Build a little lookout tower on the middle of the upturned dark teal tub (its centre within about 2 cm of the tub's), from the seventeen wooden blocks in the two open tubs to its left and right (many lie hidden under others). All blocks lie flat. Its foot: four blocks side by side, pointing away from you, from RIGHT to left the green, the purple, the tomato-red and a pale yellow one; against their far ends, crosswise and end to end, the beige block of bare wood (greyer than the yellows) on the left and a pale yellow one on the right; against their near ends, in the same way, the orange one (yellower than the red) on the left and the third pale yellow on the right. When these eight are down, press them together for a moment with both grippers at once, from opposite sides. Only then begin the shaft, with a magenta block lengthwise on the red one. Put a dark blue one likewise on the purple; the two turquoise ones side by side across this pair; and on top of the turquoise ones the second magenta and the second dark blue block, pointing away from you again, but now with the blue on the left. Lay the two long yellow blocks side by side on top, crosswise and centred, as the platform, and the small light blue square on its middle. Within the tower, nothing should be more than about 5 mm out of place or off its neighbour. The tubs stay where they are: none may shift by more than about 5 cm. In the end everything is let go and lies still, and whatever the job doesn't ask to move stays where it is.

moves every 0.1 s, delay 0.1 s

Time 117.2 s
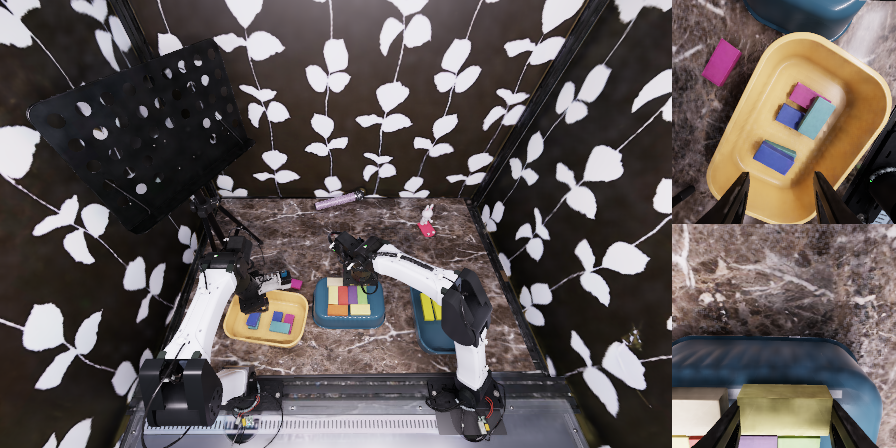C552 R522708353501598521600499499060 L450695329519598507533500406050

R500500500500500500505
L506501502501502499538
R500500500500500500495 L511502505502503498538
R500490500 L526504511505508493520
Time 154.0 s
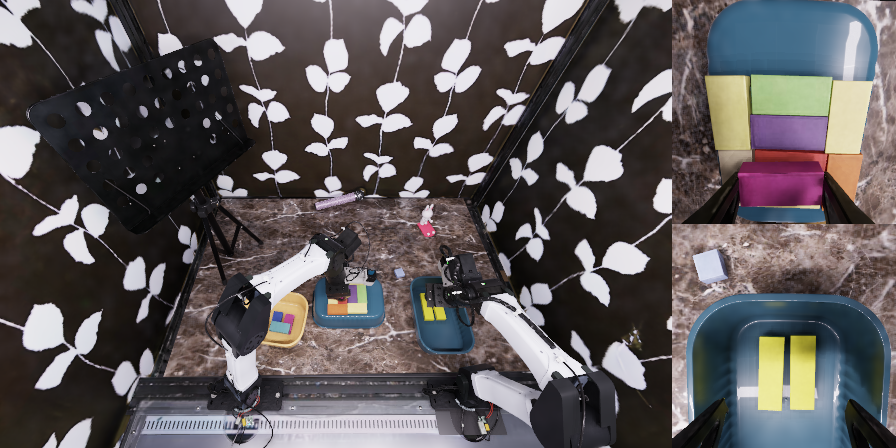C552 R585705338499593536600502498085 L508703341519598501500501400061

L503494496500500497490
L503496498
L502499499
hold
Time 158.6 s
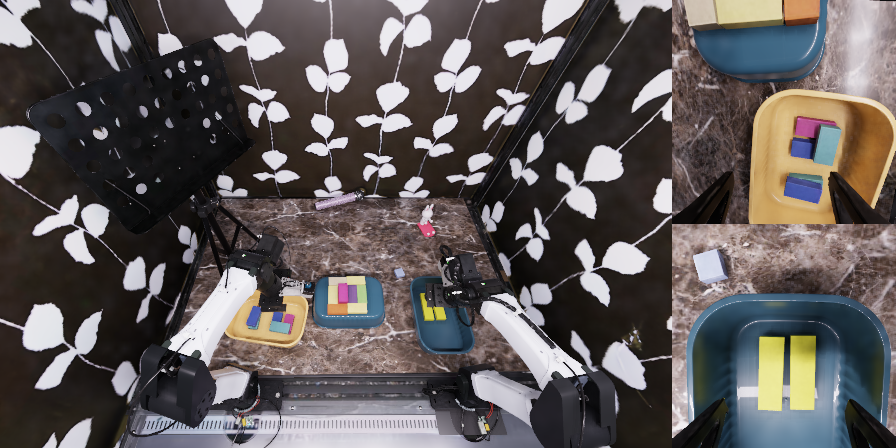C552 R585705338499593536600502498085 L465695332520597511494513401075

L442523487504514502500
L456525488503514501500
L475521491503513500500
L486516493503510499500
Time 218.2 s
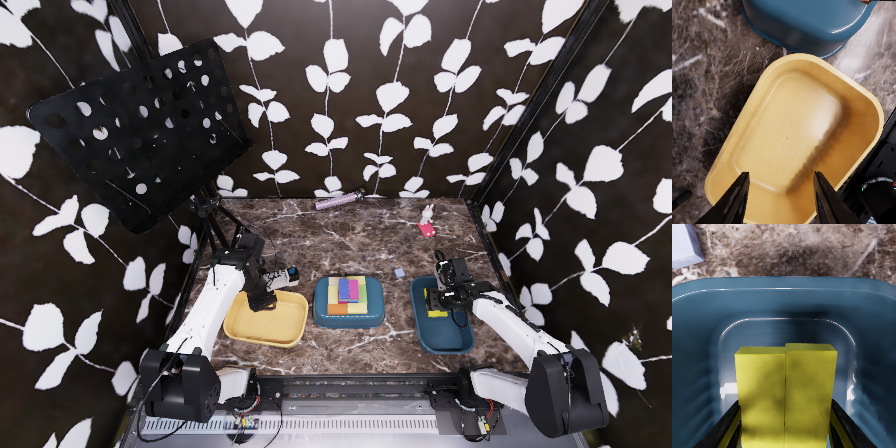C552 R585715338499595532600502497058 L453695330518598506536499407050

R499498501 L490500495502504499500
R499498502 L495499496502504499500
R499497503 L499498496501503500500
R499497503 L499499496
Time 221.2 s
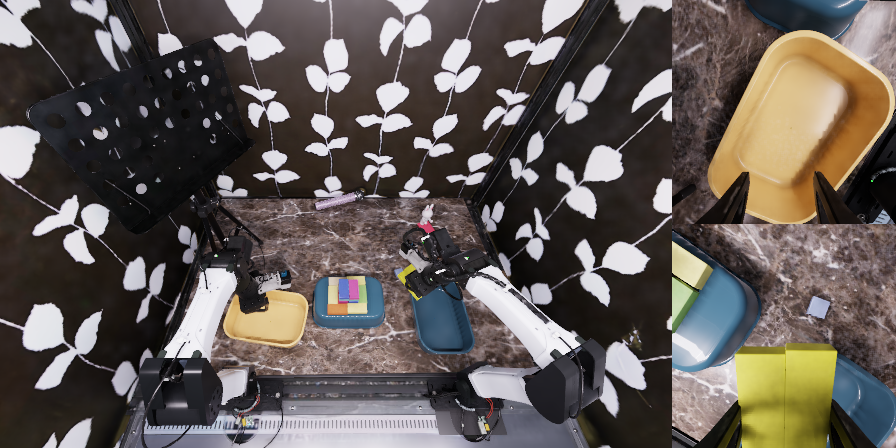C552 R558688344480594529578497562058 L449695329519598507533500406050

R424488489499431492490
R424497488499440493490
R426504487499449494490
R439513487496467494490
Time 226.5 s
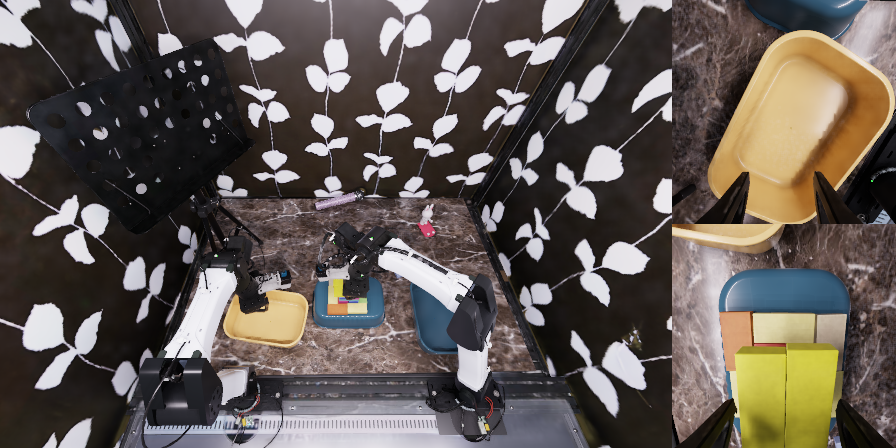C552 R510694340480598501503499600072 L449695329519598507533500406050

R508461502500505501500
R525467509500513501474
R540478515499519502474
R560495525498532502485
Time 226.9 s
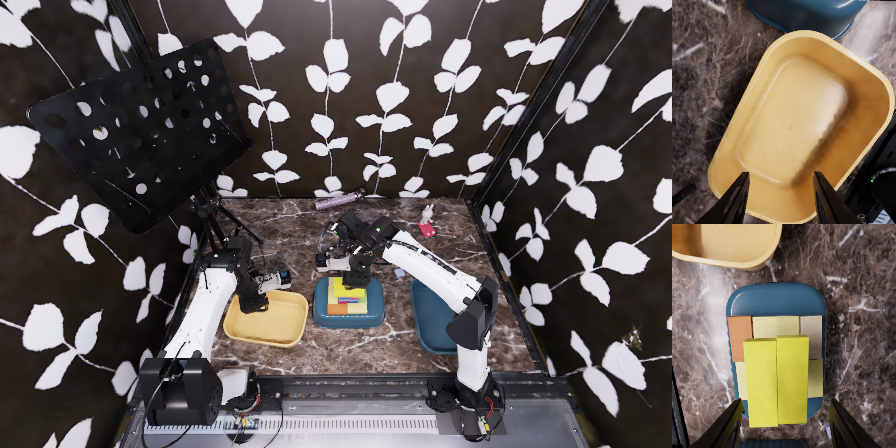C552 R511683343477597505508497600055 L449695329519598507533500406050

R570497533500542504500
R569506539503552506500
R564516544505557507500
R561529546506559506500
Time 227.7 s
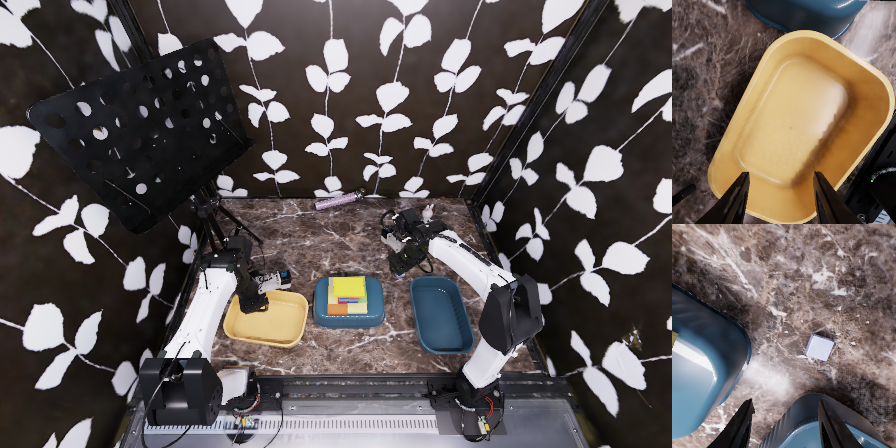C552 R555701363489598518588501547047 L449695329519598507533500406050

R517529525509521503500
R506524517508512502500
R501520513506506502500
R501510511505504501500
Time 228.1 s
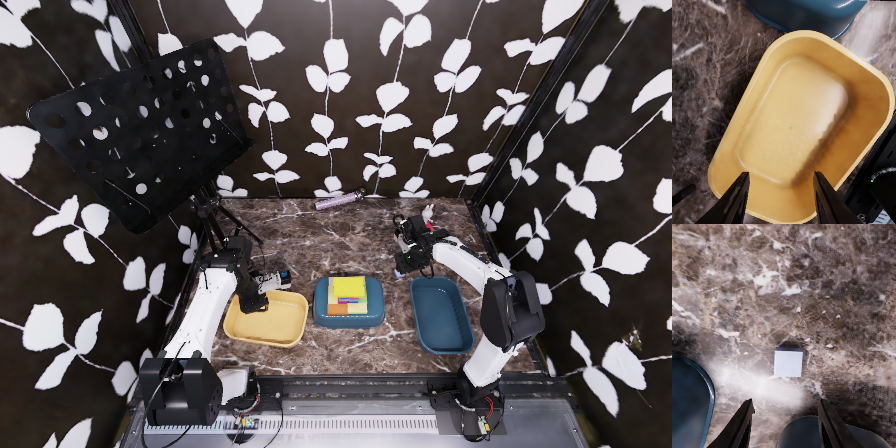C552 R562710367492597524596501528047 L449695329519598507533500406050

R501503511505502501500
R502501508504502500500
R503501505503501500500
R503502503
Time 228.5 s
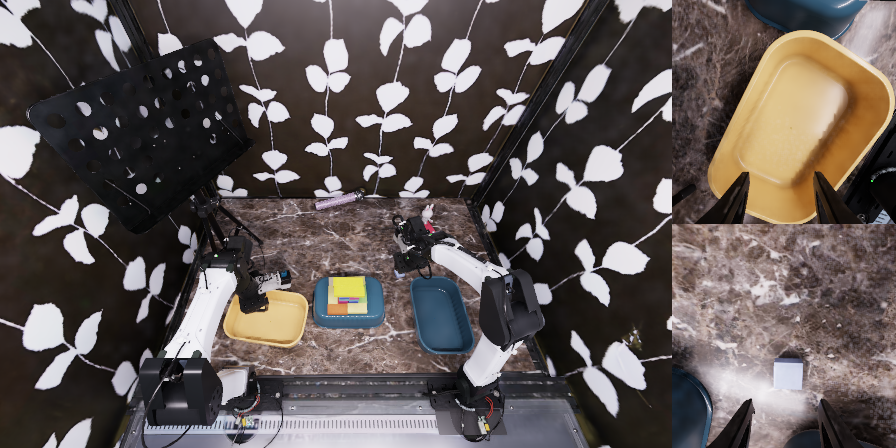C552 R561712369492596527597501525047 L449695329519598507533500406050

R503502503
R503501502
R502499502
R501499501
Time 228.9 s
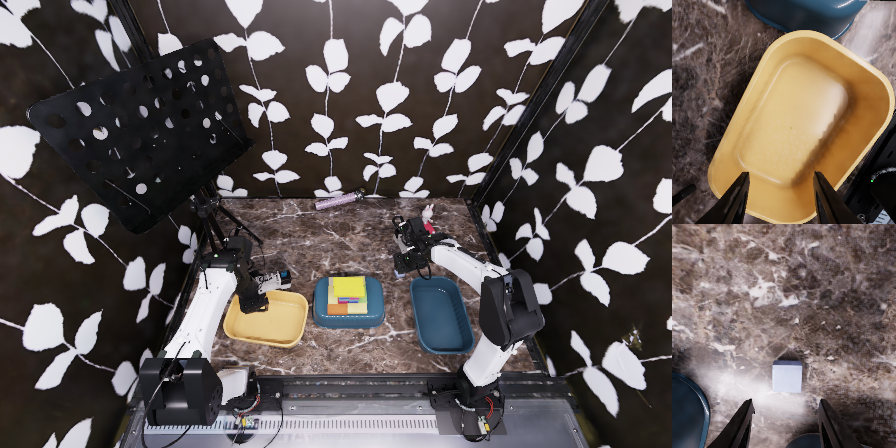C552 R561712370492596528597501525047 L449695329519598507533500406050

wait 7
R500504500499501500500
R500509501498501500500
R500519501496501499500
R500530501494501498500
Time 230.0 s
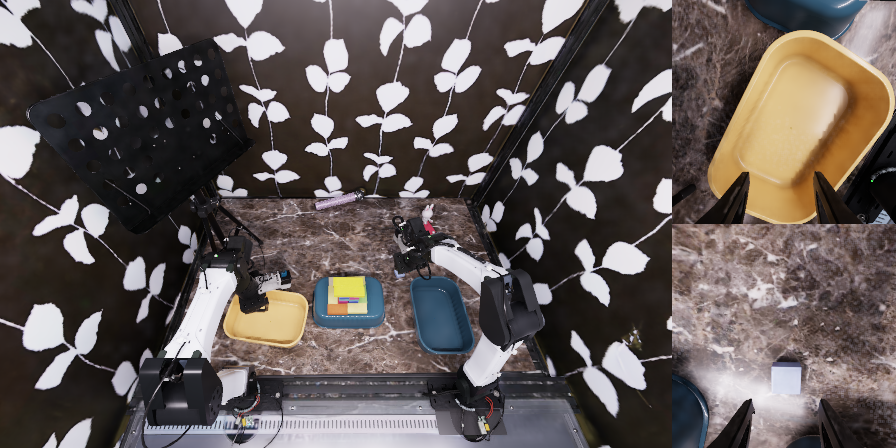C552 R561713370492596528597501525047 L449695329519598507533500406050

R500534500493501498500
R501532500493501498500
R501522500495500498500
R500515501497500499500
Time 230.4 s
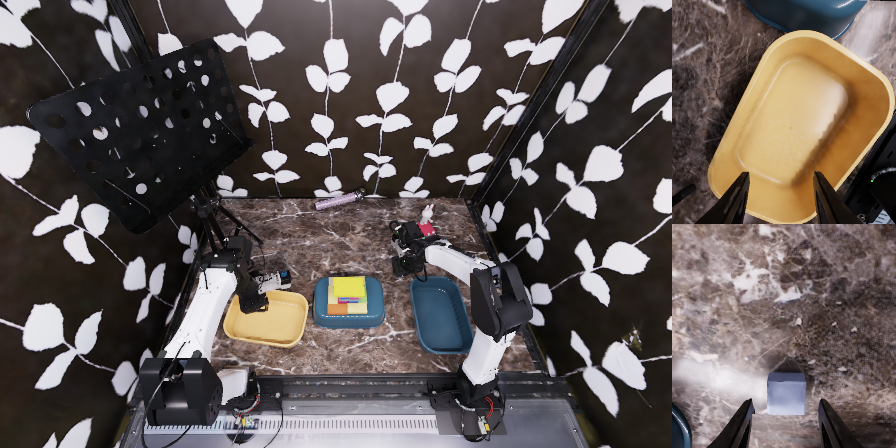C552 R562721370494597522597500525047 L449695329519598507533500406050

R500509502
R500507502
R500506501
R500506501
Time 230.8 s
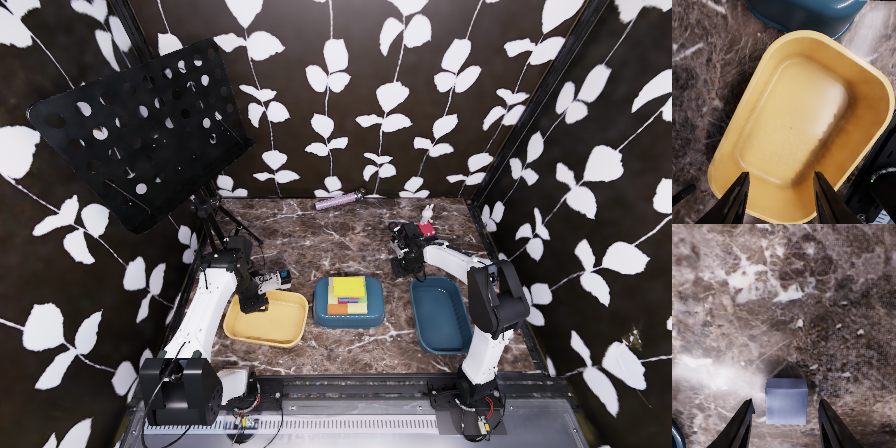C552 R562723370494598521597500525047 L449695329519598507533500406050

R500507500
R500507500
R500505500
R500502501
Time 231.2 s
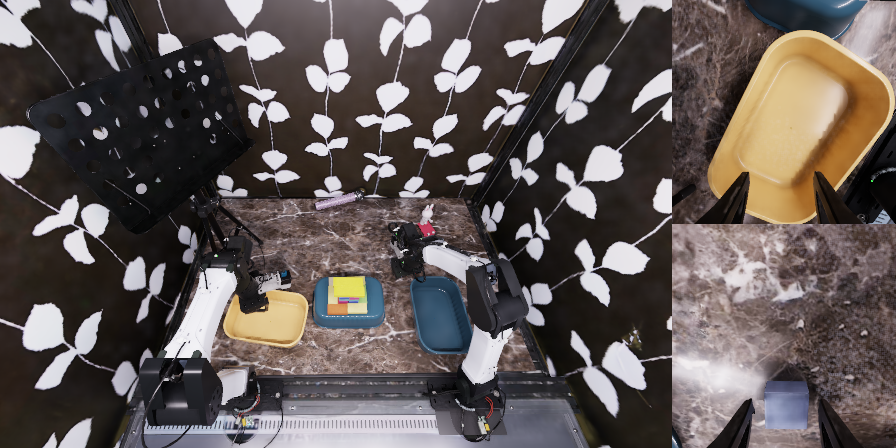C552 R562724370495598520597500525047 L449695329519598507533500406050

hold
hold
R500499502
R500499502
R500499501
R500498501
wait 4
R500499500500500500474
R500499500500500500474
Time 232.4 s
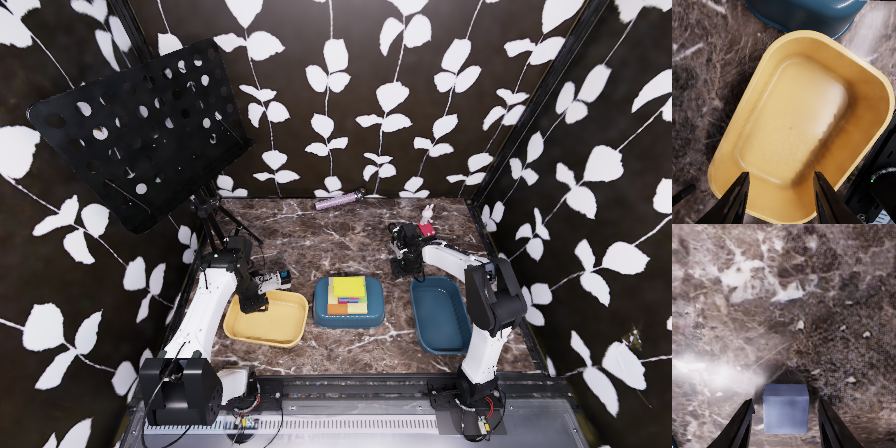C552 R562725370495598520597500525041 L449695329519598507533500406050

R500499500500500500486
R500500500500500500493
R500491500500500500493
R500482500501500500493
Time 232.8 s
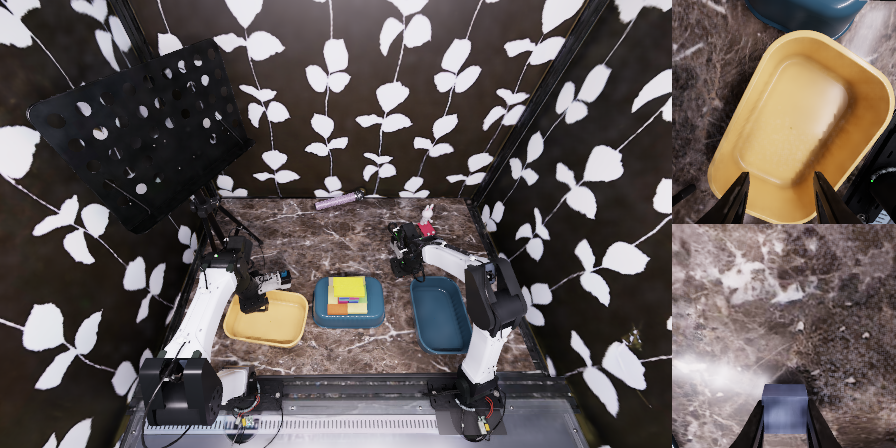C552 R562724370495598520597500525029 L449695329519598507533500406050

R500462500
R500445498
R497430495501492500490
R495425490501484500490
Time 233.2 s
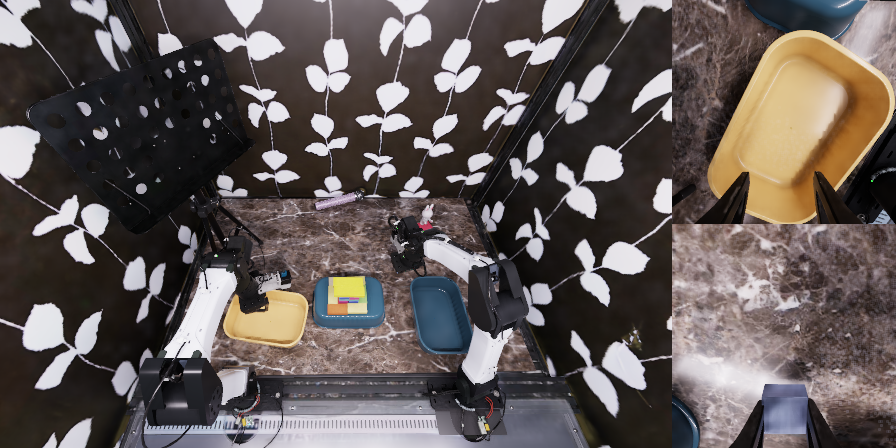C552 R561715372494598521597500525029 L449695329519598507533500406050

R480438475499469499490
R466454462496457497490
R450464451495443497490
R439464447496434497490
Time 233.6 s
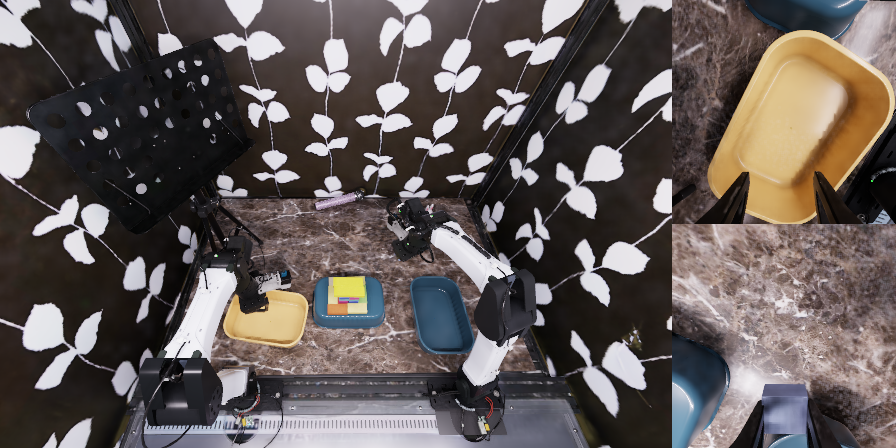C552 R555695370490597523587497549029 L449695329519598507533500406050

R435465446500430499490
R434468446502429501490
R435484446501438501490
R435496447499448500490
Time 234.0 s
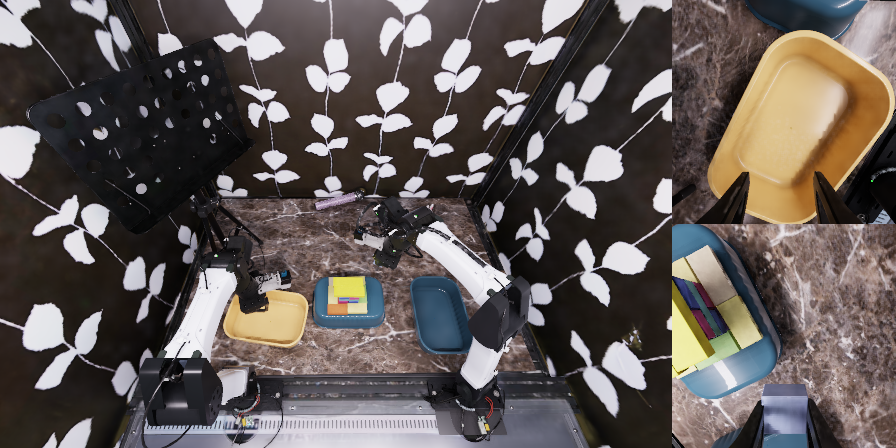C552 R532683357479596516538493592029 L449695329519598507533500406050

R445511455496466499490
R454519463493481497490
R471517475494492497490
R480510483495497498490
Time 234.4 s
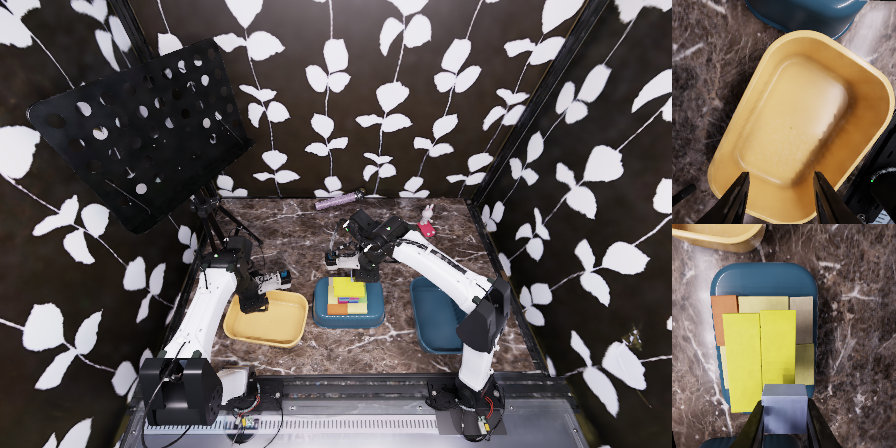C552 R514685344476597507503494600029 L449695329519598507533500406050

R490504488496500499490
R495502492
R498503493
R498504493
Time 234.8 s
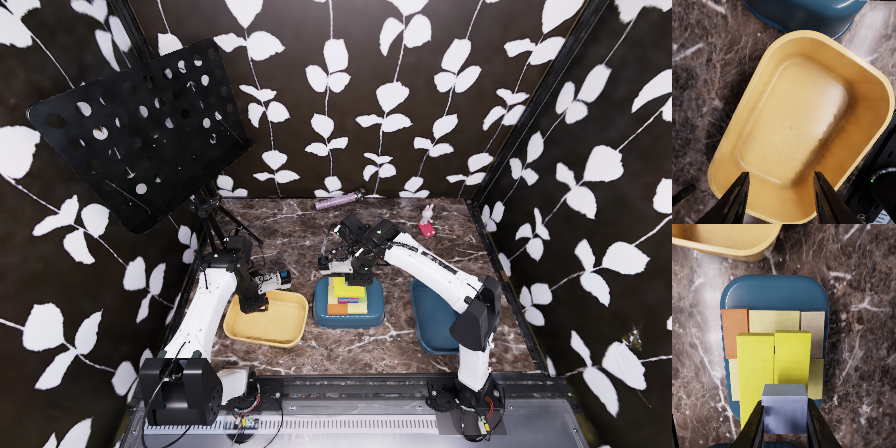C552 R511686342477597505502495600029 L449695329519598507533500406050

R498503493
R498503493
R498503494
R498502495
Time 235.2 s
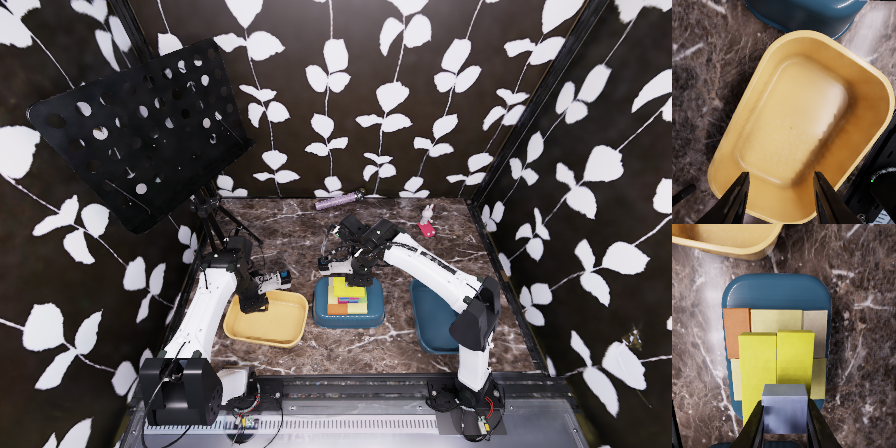C552 R511687342478597504502496600029 L449695329519598507533500406050

R498501497
R499500498
hold
hold
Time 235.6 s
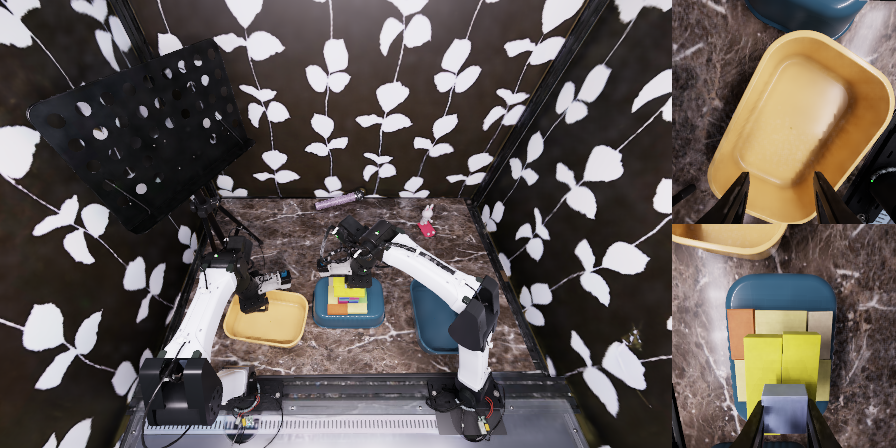C552 R510687341478598503502498600029 L449695329519598507533500406050

hold
hold
R500501500499499501490
R500502500
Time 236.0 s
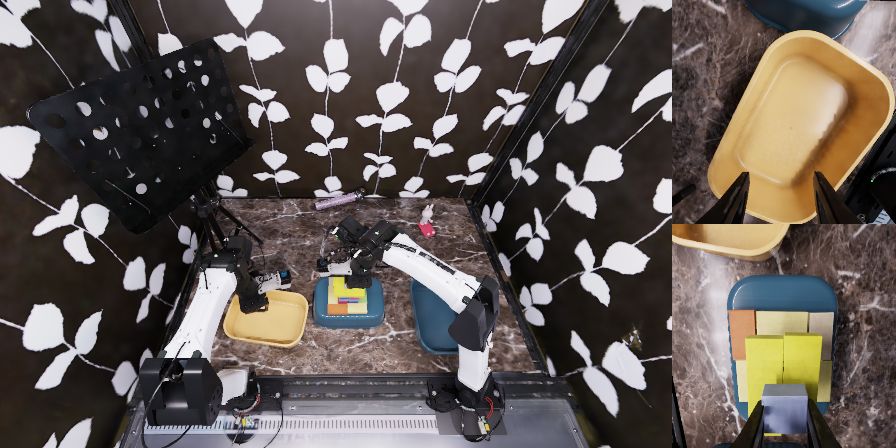C552 R510687340478597502502498600029 L449695329519598507533500406050

R500504500
R500506501499500500490
R500507501
R500508501499500499490
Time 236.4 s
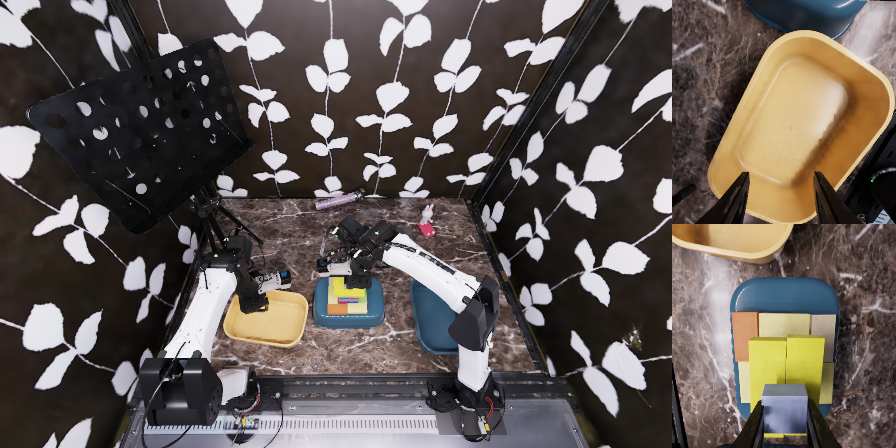C552 R510687340477597501502499600029 L449695329519598507533500406050

R501509502
R501509502
R501507501
R501506502
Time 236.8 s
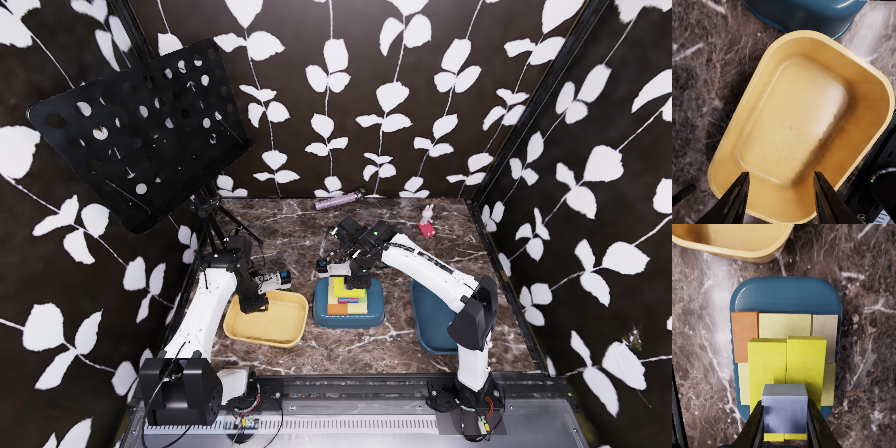C552 R510688340477597501502500600029 L449695329519598507533500406050

R501505502
R501505502
R501504502
R501503501
hold
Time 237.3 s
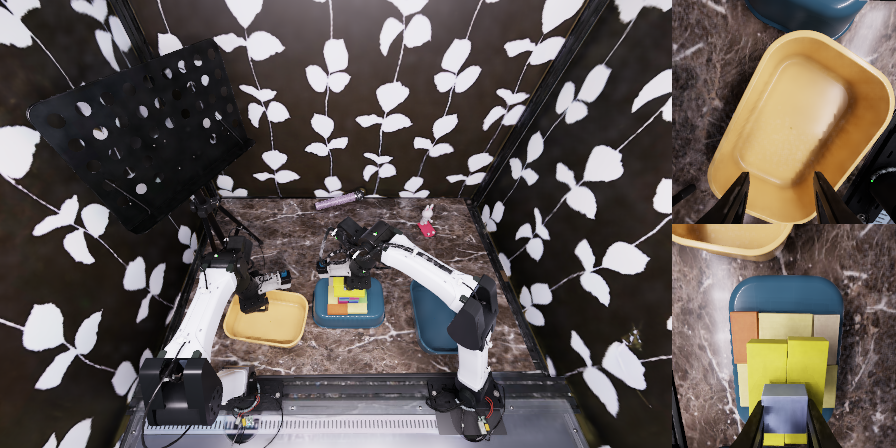C552 R510689340477597500502500600029 L449695329519598507533500406050

hold
hold
hold
R500499500500500499515
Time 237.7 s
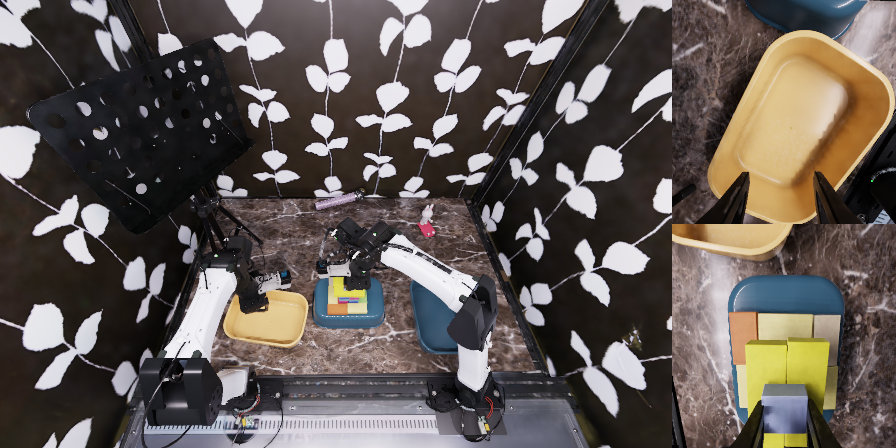C552 R510689340478597500502500600029 L449695329519598507533500406050

R500499500500500499515
R500499500500500499511
hold
R501490501
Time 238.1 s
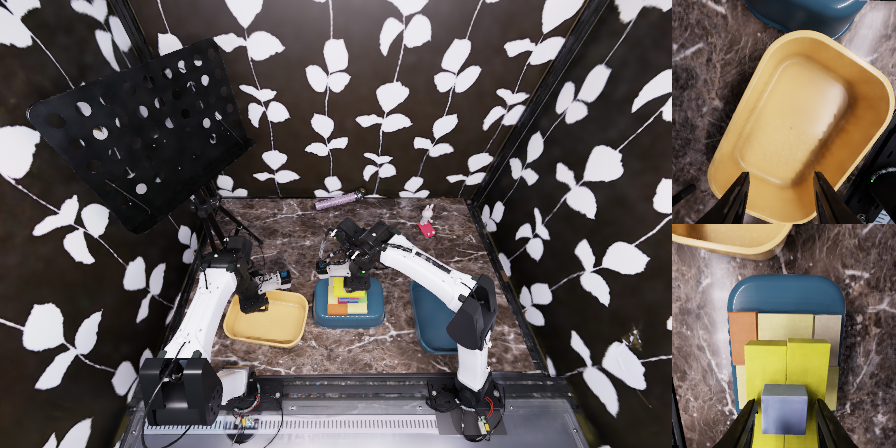C552 R510690340478598500502501600043 L449695329519598507533500406050

R501482501
R507466499501501501500
R515455495502501502500
R536461489502504502507
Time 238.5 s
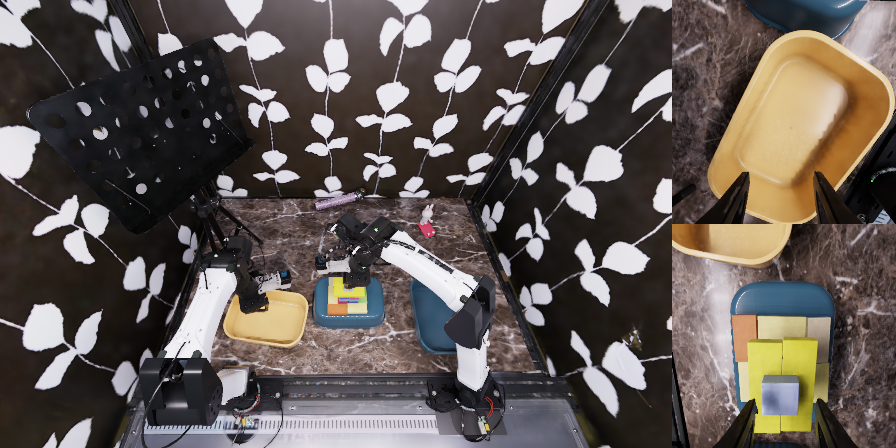C552 R509683341476597501502499600043 L449695329519598507533500406050

R555469484503506502507
R576484480503510501500
R582494481504512502500
R580514486504513501500
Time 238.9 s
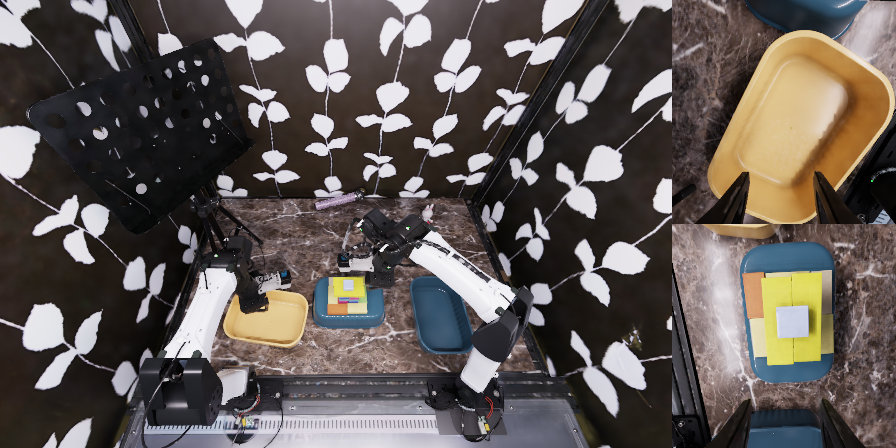C552 R523677337477597503509499600049 L449695329519598507533500406050

R574529491504514501500
R569538494503513500500
R567539496503511500500
R557529498504507500500
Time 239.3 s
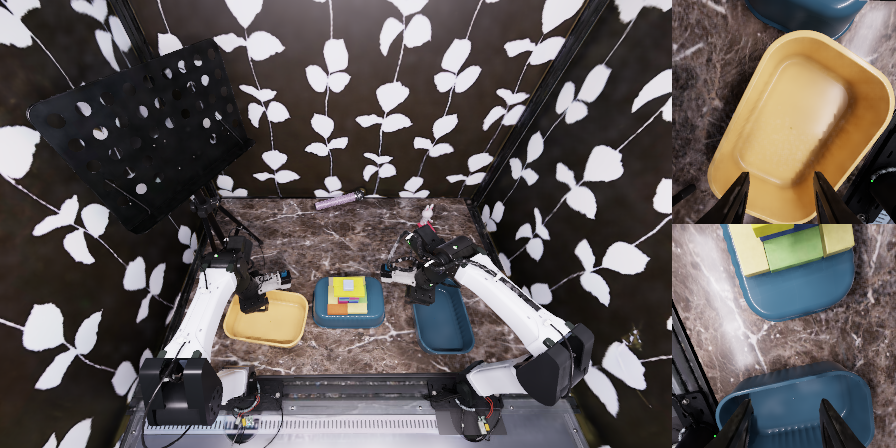C552 R552685331480598505527501596049 L449695329519598507533500406050

R547520498504504501500
R530510500503500501500
R519506499502498502500
R508502499502496502500
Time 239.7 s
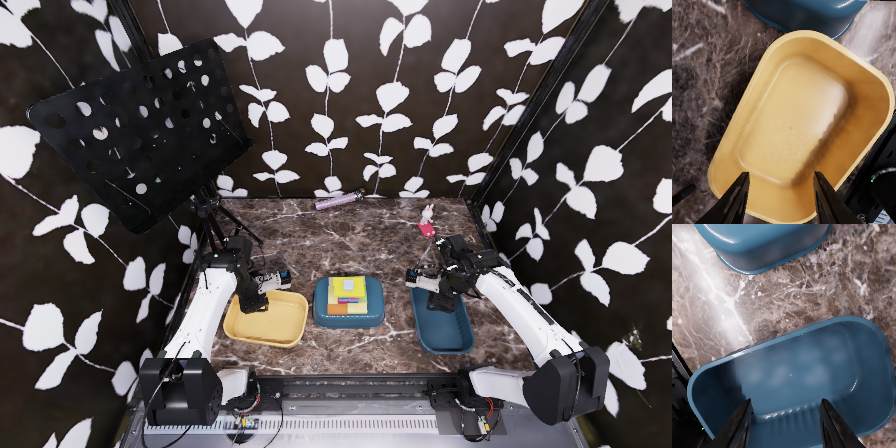C552 R571694330482598507538500592049 L449695329519598507533500406050

R503501497502497502500
R499500497502497501500
R499500497
R499499497
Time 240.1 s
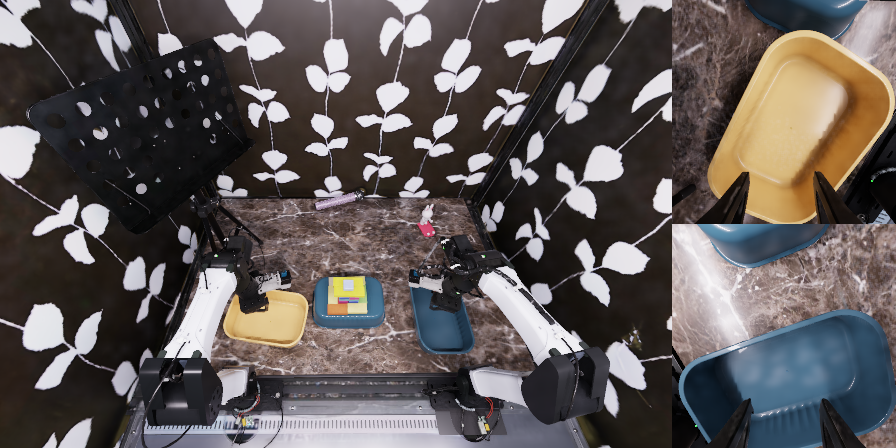C552 R573695330482598507536500593049 L449695329519598507533500406050

R499499497
R499499497
hold
hold
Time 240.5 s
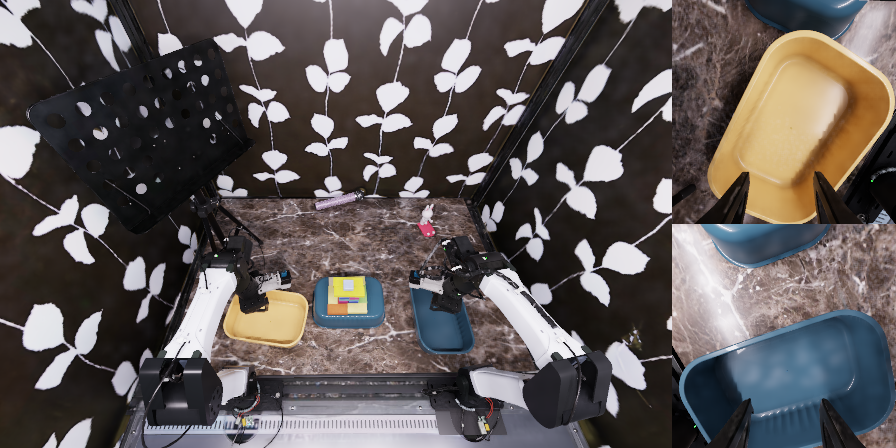C552 R573695329481598508536499593049 L449695329519598507533500406050

hold
hold
hold
hold
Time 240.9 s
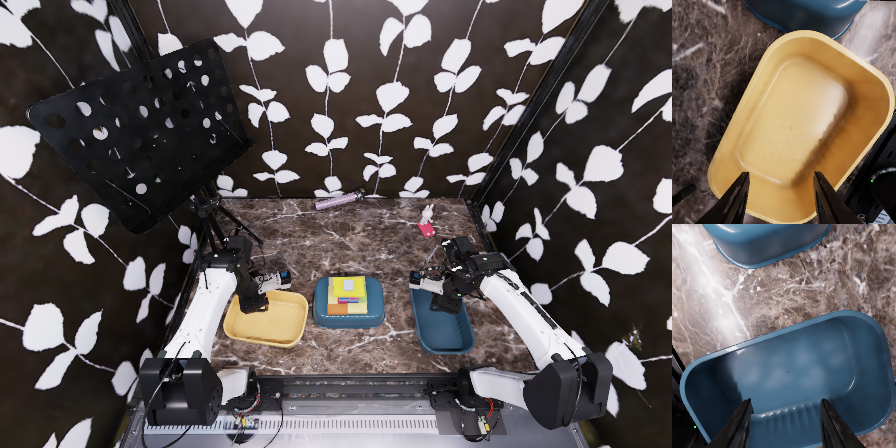C552 R573695329481598508535499593049 L449695329519598507533500406050

hold
hold
hold
hold
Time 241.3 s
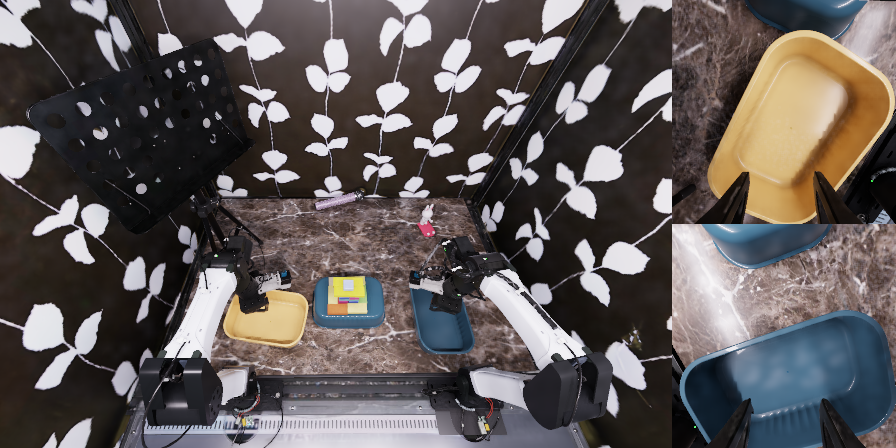C552 R573695329481598508535499593049 L449695329519598507533500406050

hold
hold
hold
hold
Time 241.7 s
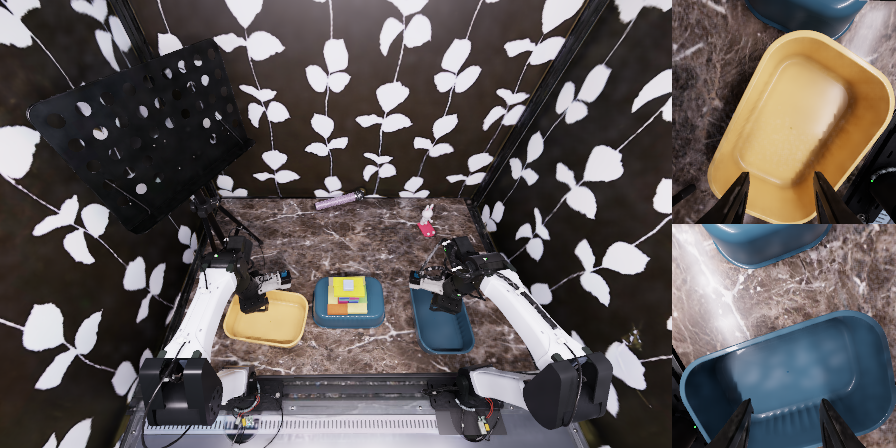C552 R573695329481598508535499593049 L449695329519598507533500406050

done
